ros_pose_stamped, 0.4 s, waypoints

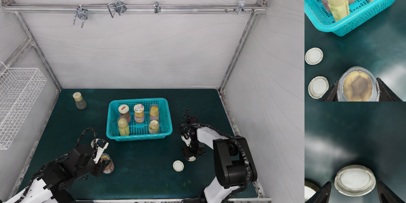R 242 -271 17, -1 -1 -100, 34 -94 0, 71. L 187 162 123, 57 -36 -74, -54 -84 0, 53. Camera -127 -50 895, 65 -2 -76, -1 -100 1
right_pose: {position: {x: 0.2422, y: -0.2708, z: 0.0171}, orientation: {x: 0.985, y: 0.171, z: -0.006, w: 0.003}}
right_gripper: {position: 0.0709}
left_pose: {position: {x: 0.1873, y: 0.1617, z: 0.1226}, orientation: {x: 0.895, y: -0.260, z: 0.348, w: 0.101}}
left_gripper: {position: 0.0532}

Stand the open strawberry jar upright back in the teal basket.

right_pose: {position: {x: 0.2297, y: -0.2568, z: 0.0724}, orientation: {x: 0.981, y: 0.193, z: 0.003, w: -0.028}}
right_gripper: {position: 0.0716}
left_pose: {position: {x: 0.1950, y: 0.1574, z: 0.1754}, orientation: {x: 0.891, y: -0.232, z: 0.374, w: 0.111}}
left_gripper: {position: 0.0383}
